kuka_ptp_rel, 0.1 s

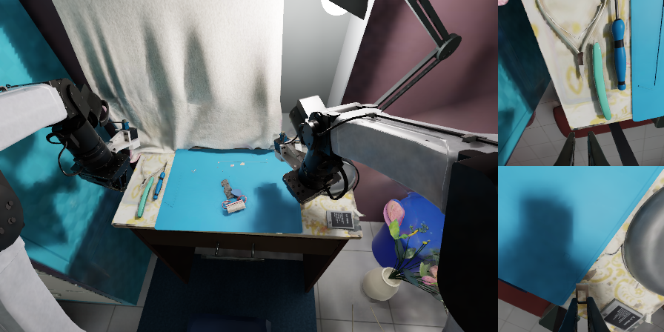R joints 20 112 80 -52 -2 -15, 363 -92 61, 10 8 -99, 56 -83 -1, 11. L joints 17 116 90 -66 1 29, 357 332 72, -4 -4 -100, -22 -98 4, 15. Camera 62 -7 570, 59 7 -80, 7 -100 -3

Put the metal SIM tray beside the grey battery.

R: PTP_REL {A1 -1.37, A2 -0.26, A3 -2.03, A4 1.84, A5 0.12, A6 1.30}
R: GRIP(7.9)
L: PTP_REL {A1 -0.11, A2 -0.03, A3 -0.69, A4 0.76, A5 -0.25, A6 -0.17}
L: GRIP(13.8)
